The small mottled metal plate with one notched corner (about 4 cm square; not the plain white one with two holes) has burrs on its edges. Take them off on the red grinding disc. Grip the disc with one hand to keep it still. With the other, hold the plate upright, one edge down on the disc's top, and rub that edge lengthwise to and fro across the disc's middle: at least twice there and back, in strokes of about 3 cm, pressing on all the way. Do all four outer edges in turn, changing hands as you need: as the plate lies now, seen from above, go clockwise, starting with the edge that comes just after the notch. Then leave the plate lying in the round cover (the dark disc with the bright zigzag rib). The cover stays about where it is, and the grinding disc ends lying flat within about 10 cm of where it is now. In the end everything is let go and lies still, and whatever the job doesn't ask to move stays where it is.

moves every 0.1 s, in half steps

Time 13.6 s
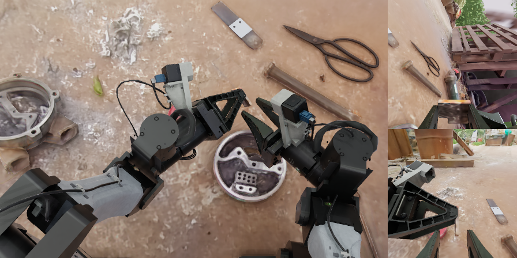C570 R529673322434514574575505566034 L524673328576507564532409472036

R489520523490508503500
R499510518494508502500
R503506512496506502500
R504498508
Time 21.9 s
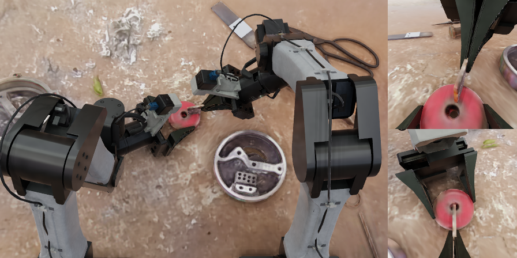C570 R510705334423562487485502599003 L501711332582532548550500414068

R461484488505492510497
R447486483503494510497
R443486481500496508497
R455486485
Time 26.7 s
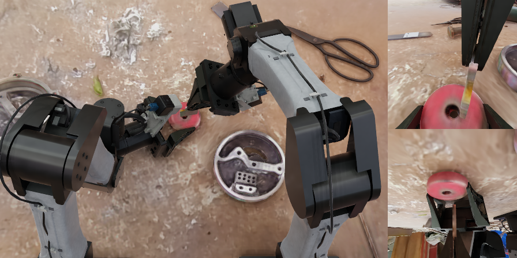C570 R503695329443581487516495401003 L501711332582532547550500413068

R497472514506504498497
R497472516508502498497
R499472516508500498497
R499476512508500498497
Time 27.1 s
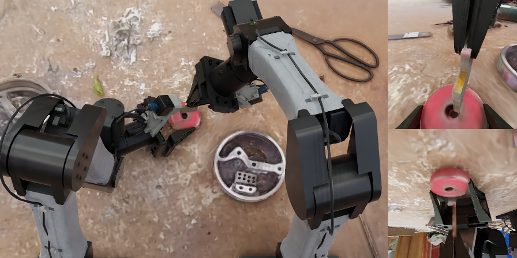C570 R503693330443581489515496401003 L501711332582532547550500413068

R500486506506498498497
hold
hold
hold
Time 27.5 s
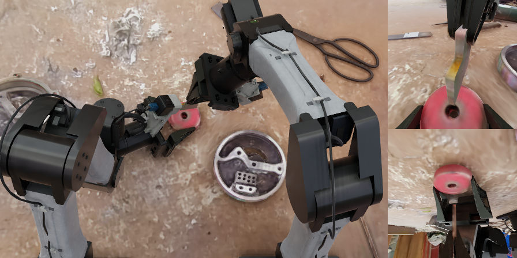C570 R503691331444582490515498401003 L501711332582532547550500413068

hold
R494530502500496498497
R488556503500494496497
R490556501498496496497
R499554490492498496497
R505548484488500495497
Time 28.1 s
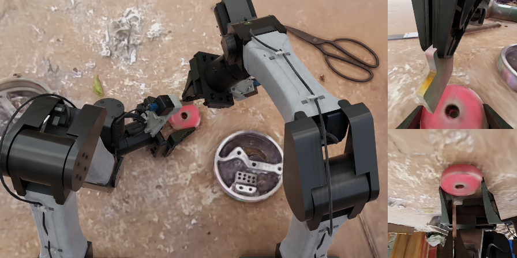C570 R500693333444582493517503401003 L501711332582532547550500413068

R505544484488500495497
R505542484488500495497
R505542484488500497497
R497534482494500500497
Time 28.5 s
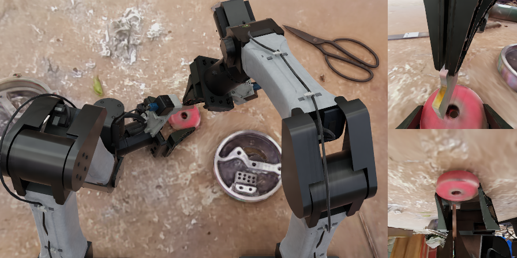C570 R501697331445583490517500401003 L501711332582532547550500413068

R489516483500500502497
R481520485498502500497
R477528489494502498497
R510522501494506494497
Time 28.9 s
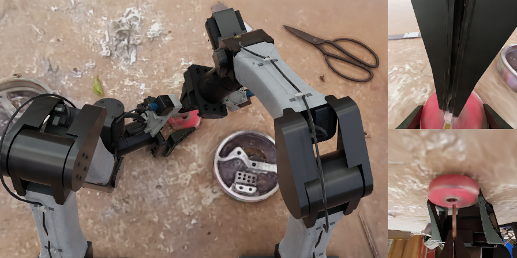C570 R498701329445583490518500402003 L501711332582532547550500413068

R545518513497508488497
R559514515499506490497
R565512520498504492497
R553508515
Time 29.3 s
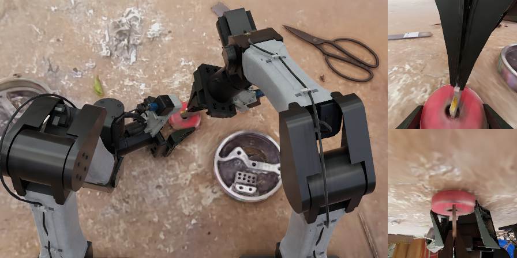C570 R504702331446584490515498401003 L501711332582532547550500413068

R549508515
R510498503504498498497
R473486488506496504497
R459488484
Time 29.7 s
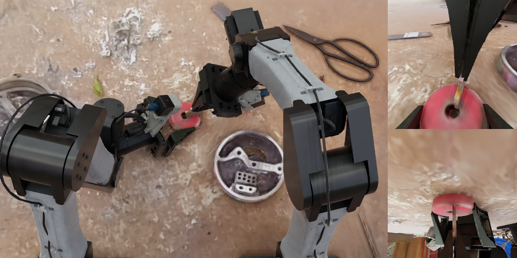C570 R504702331446583490517499401003 L501711332582532547550500413068

R455488483
R463494488
R468496494498504498497
R508500506498506494497
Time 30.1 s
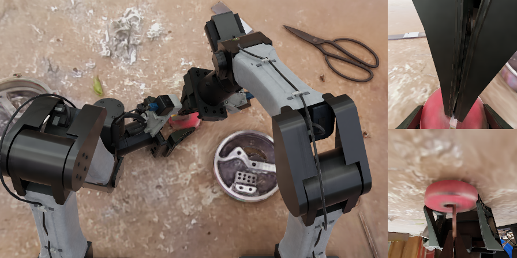C570 R498702329446583489519499402003 L501711332582532547550500413068

R545502517499510490497
R559504523498508492497
R567506528500506492497
R559508527502502492497
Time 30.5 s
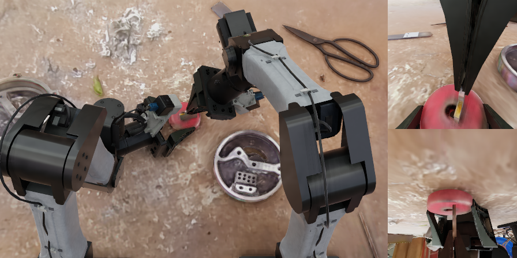C570 R503702330445583488515496401003 L501711332582532547550500413068

R551508523504500492497
R512496507506496496497
R476486493506496502497
R463486488506496500497
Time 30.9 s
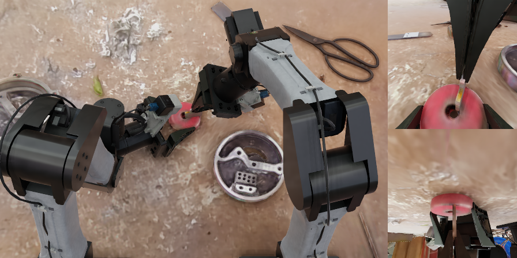C570 R504702330445583489517498401003 L501711332582532547550500413068

R457488486
R461492488
R468496494
R508498506498508494497
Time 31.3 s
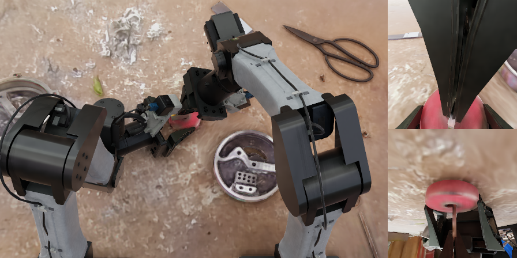C570 R498702329446583489519499402003 L501711332582532547550500413068

R545502515497510490497
R559504519499508490497
R567506526498506492497
R561506525502502492497
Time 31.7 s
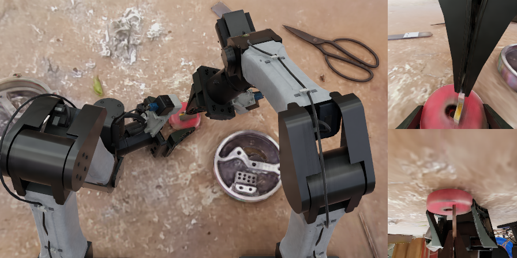C570 R503702330446583488516496401003 L501711332582532547550500413068

R555508523504500492497
R523472523512498501497
R497434524518496509497
R493432526520496509497
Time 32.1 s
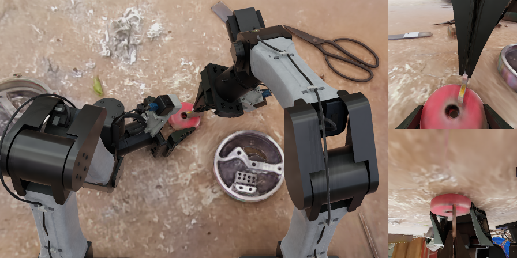C570 R506701331446583489516497401003 L501711332582532547550500413068

R494432530521498511497
R491428548535492524497 L500486506
R488424565548488535497 L497472510
R477418591573474554497 L497468524
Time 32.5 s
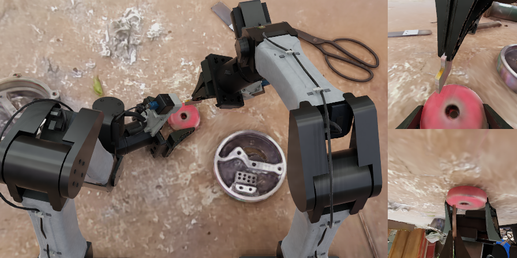C570 R505697338438579499519514403003 L500711331582534546550497413068

R467416594590462567497 L494468540508500498490
R460420570598446578497 L493472558512502497490
R460438536594432581497 L490478566512502497490
R466454506582428577497 L495490558512506497490
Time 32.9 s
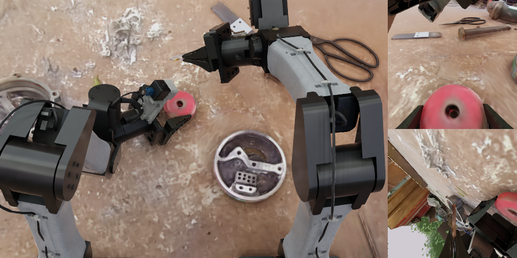C570 R499689353413547514525567431003 L498709339580534549553497415068

R473458488576428572497 L497506546508508496490
R483446487565444562497 L502512528506510498490
R492430500559460551497 L505508518508510498490
R500434506546476537497 L507502512508510498490
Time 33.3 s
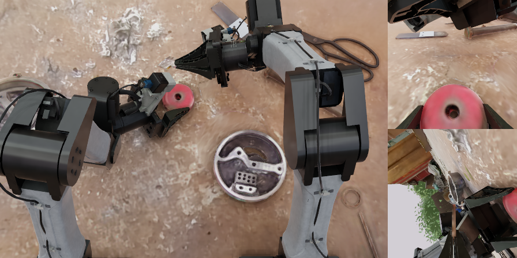C570 R496688350403523497522585452003 L497711343580534549553498415068

R505446512537488526498 L506502508506508498490
R507460512527494518497 L504500508506506498490
R507468512517498513497 L504502506504506498490
R509472515513500511498 L504502506504506498490
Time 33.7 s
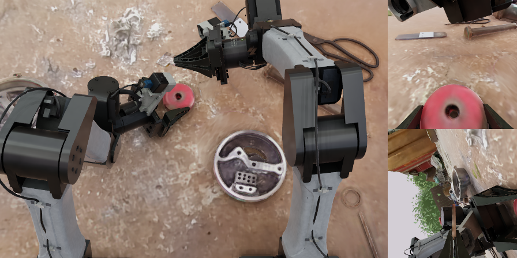C570 R495685350402518495518591462003 L497711343581533549552499415068

R509474515509500511498 L504502506504506498490
R507476510508500508498 L504502504504506498490
R504484508506500506498
R500494502
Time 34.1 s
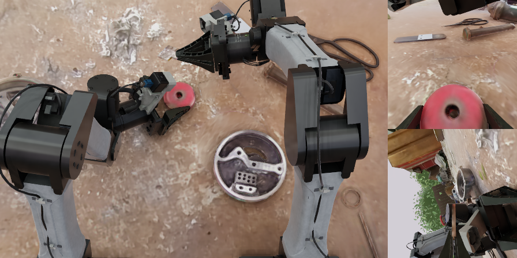C570 R496682351401514496514593466003 L498711344582531547550500413068

hold
hold
hold
hold
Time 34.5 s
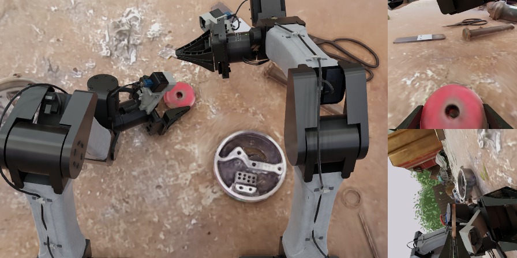C570 R496682352401513496514593466003 L498711344583531547549500413068

hold
hold
L500500500500498500525
L500500500500498500525
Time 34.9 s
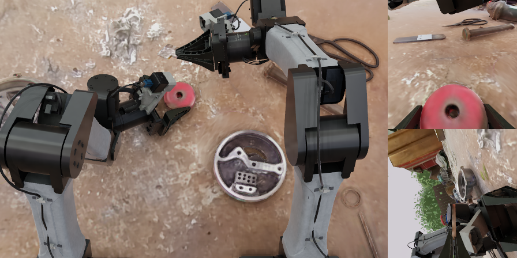C570 R496682352401513496514593465003 L498711344583531547549500413081

L500500500500498502521
hold
hold
hold
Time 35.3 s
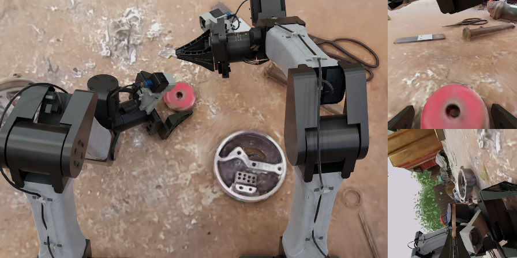C570 R496682352401513496514593465003 L498711344582531547550501413091

L492494498
L484492493
L475482485
L463474478
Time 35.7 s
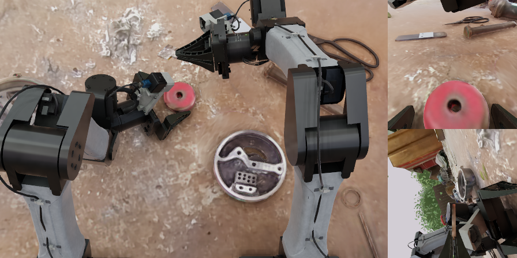C570 R496682352401513496514593465003 L495712343581533548551499414091

L463458480489498487500
L473442486483498477500
L484424499459494454500
L490414505436490434500
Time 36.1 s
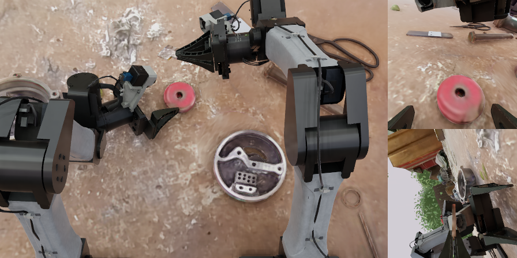C570 R496682352401513496514593465003 L490707342582531548555481419091

L491410512410488419465
L489402519397486408465
L485398517389488406482
L481402513383492405500
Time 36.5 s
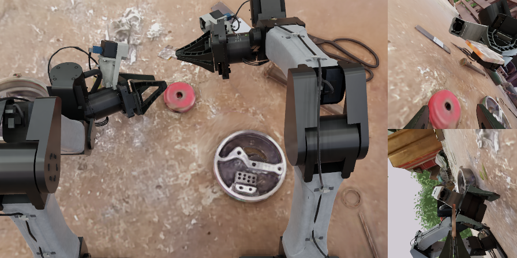C570 R496682352401513496514593465003 L486697346587518547543426448057

L479410509379496409500
L477418509377500413500
L483432509382504421500
L489442509392506432500
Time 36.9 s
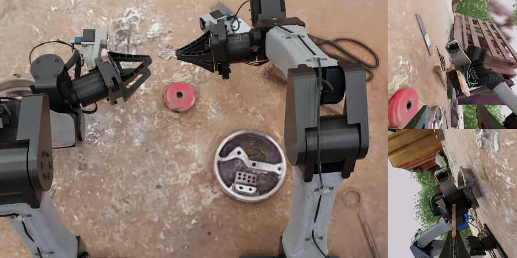C570 R496683352401513496514593465003 L482686350589505545507400499057

L504462508415508447500
L513476511436508462500
L518488509457506478500
L518490507477506487500
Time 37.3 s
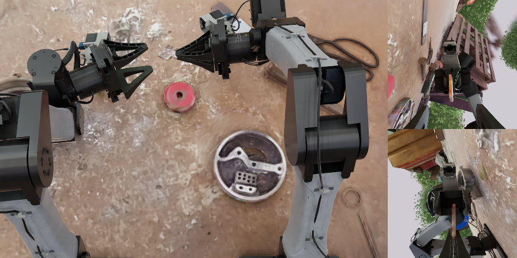C570 R496683352401513496514593465003 L483683351590502543488405530057

L516492503490506493500
L510490505496504496500
L508492504
L508492502
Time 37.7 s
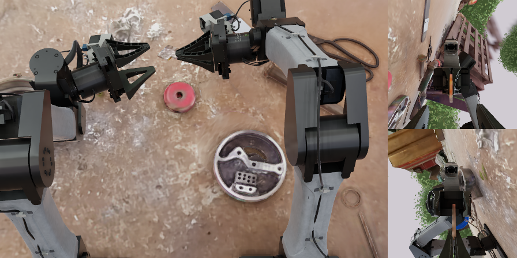C570 R496683352401513496514593465003 L483683351591502542486407534057

L508492502
L506492502
L506494502
L504496502
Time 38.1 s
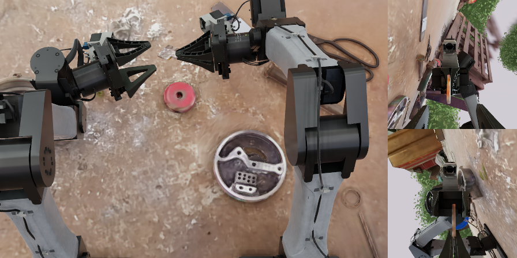C570 R496683352401513496514593465003 L484682352591502542486407533057

hold
hold
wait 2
L512502501
L526506503
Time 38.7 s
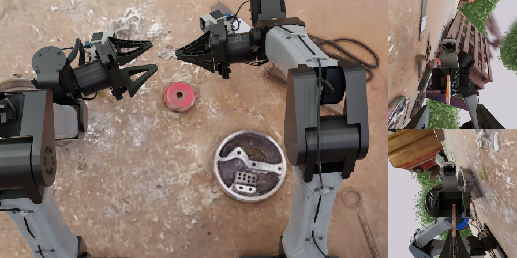C570 R496683352401513496514593465003 L486682352591501541487406533057

L532506508
L529504514
L513500515
L503500512
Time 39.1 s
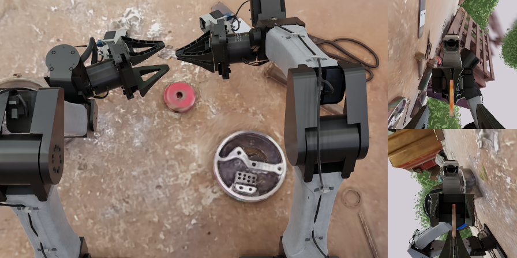C570 R496683352401513496514593465003 L490682352592501539487406533057

L495502510
L496502508
L496502506
L498500506
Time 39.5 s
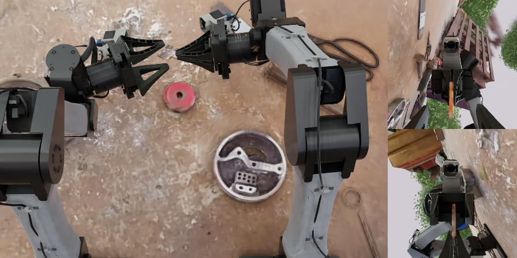C570 R496683352401513496514593465003 L490683353592501540487406533057

L498502504
hold
hold
hold
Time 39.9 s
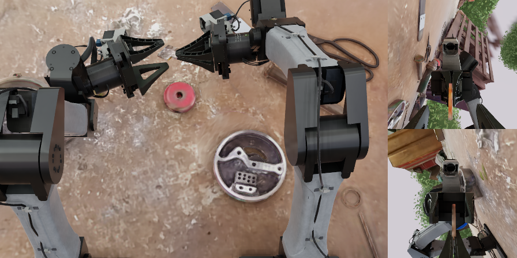C570 R496683352401513496514593465003 L490683353591501541487406533057

hold
L500502498500502500481
L500502498500500500481
L500502498500500500460
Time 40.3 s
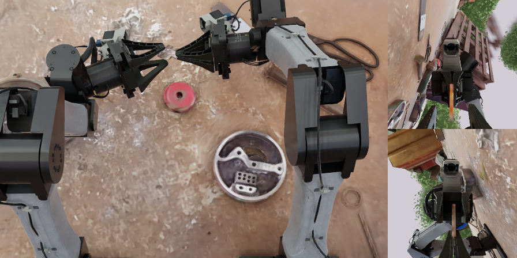C570 R496683352401513496514593465003 L490683353591501541487407533030

L500500500502500500462
L500500498500500500479
hold
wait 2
R500502500498500500515
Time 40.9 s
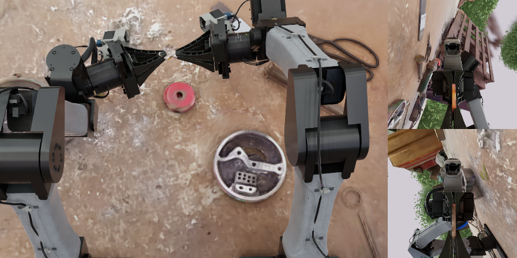C570 R496682352401513496514593465005 L490683353591501541487406533003

R500502500498500500515
R500502500498500500511
hold
hold
hold
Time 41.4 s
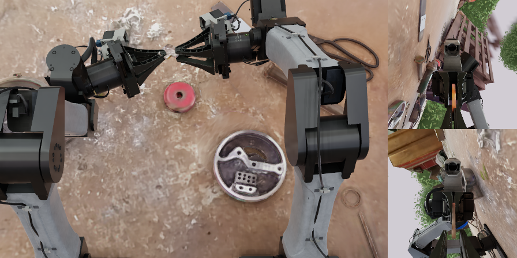C570 R496682352401513496514593465017 L490683354591501541487406533003

R508502500500500500529
R516500501500500500529
R531496510508500500514 L500500498
R547494523518500501500 L500502498498500502497
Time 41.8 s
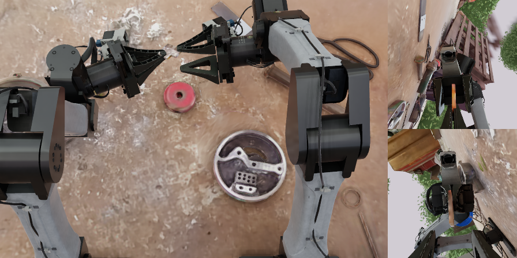C570 R499680348401514494515588455045 L490683354591502541487407534003

R545518525544498500500 L500506496486498505497
R537542522570494502500 L502508492476496507497
R520558509594488499500 L503498488469492514497
R510566503616484497500 L505496486461490522497
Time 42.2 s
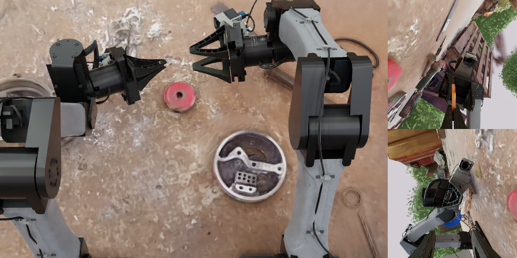C570 R504683350401515495516598485045 L490690350590518541488422561003

R508574492628482495540 L507492488458490530497
R509578476627480493540 L506482500462492536497
R513564477633476491527 L503472512466492542497
R515548479639474492508 L501472514463494544497
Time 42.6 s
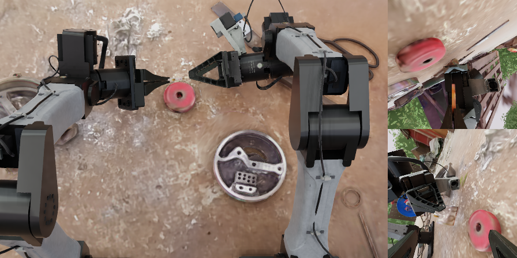C570 R505696347402520496516586548090 L491693344582550529497454589003

R515546483645472492500 L501480514459496546497
R515550481645470492500 L499488514455498546497
R511550481627472491500 L499504516456502542497
R507550482613474490500 L499524512452504537497
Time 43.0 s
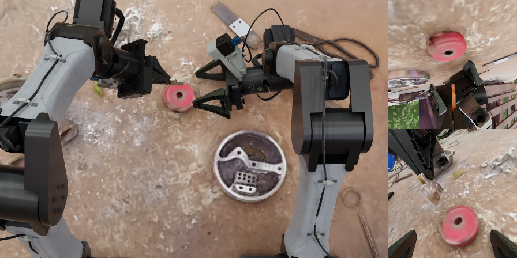C570 R506705344403525498507534594091 L492691342568573507504487599003

R505536488583480493500 L499526512466504528497
R504524492556486495500 L499518516481504519497
R502510496532492498500 L499508514491502510497
R502504498518496499500 L501504514
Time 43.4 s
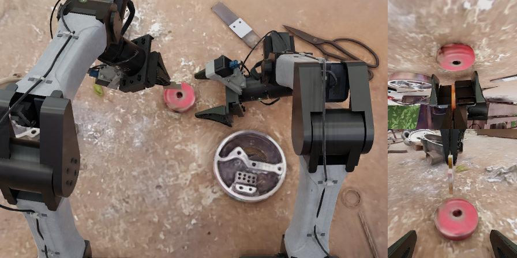C570 R506709343404528499500506600091 L491693343560580497506500600003

R502500500508498500500 L503502510
L506502508
L506502508
L506502506
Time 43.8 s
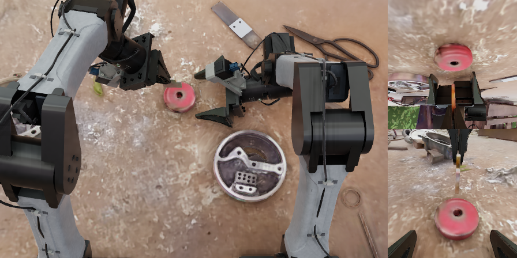C570 R506709342404528498499503600091 L491693344559580496506500600003

L504502502
hold
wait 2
R486508505 L508528502502504502497
R470516506 L514558505502506504497
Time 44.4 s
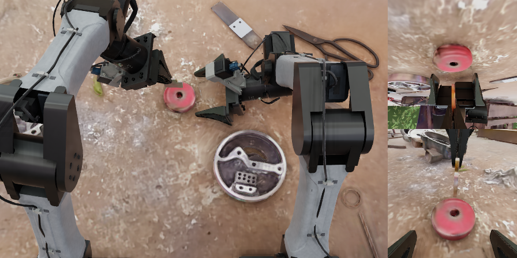C570 R506709345404528501500497600091 L493694345559580496507499600003

R452522499494500500500 L510554499500506506497
R439524489484500499500 L501540488494502506497
R449520485480500499500 L493524486496500504497
R467516484476502497500 L493516488
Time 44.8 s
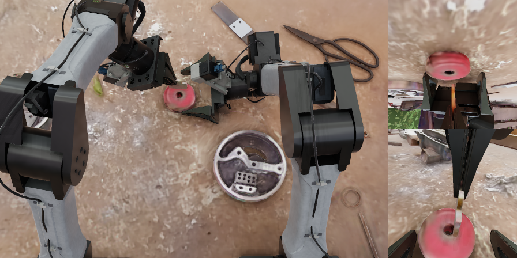C570 R498710345404527500499495600091 L494698345558581496509499600003

R483514487480502497500 L493516488
R490512491486502497500 L493516488
R494510494490502497492 L495510490
R494510494492500498492 L496504496
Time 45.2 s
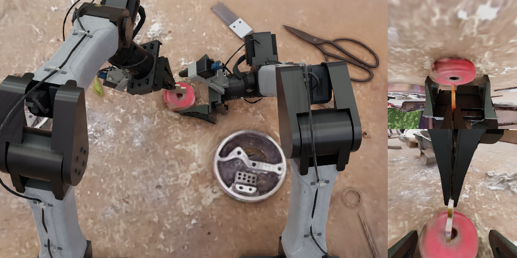C570 R498711345404528500500500600086 L494701344557582494509501600003

R494510492494500498500
R494510492 L498496502
R496510494 L498496500
R496506496 L498496500
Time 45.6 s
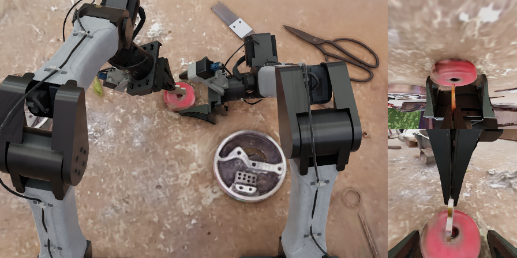C570 R498711344404528500500502600084 L493701344557582494509501600003

R496504498498500500460 L512500499
R498504498498500500460 L526506497
R498504498498500500460 L532512494
R500504498500500500460 L537518488
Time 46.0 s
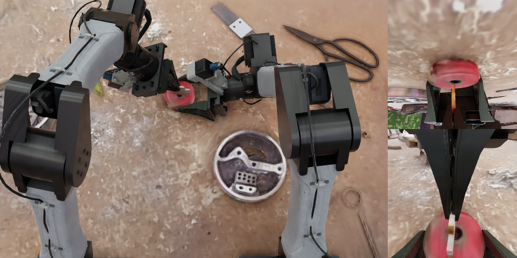C570 R497712344404528500500502600069 L497703344557582495511498599003

R500504498500500500460 L496512496494494506497
R500504498 L456508502493490512497
R500504498 L441506511495492510497
R500504498 L437506518500494508497
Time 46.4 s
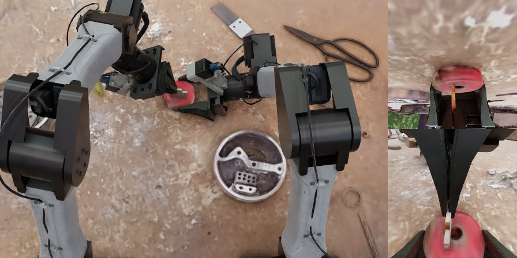C570 R497711344404528500500502600069 L493704343556582495508501600003

R500504498 L445508519502498508497
R500504498 L455510515502500506497
R500504498 L500496504504504500497
L542482494506506494497
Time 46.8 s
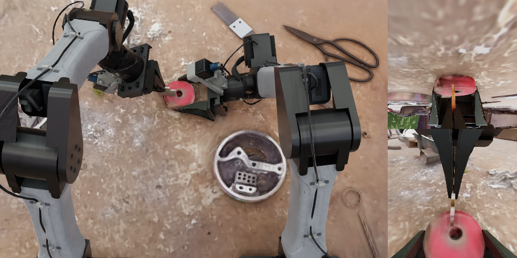C570 R497711344404528500500502600068 L488704344556583496507500600003

R500504498 L555486491502504496497
L561492485
L550494493
L540496500
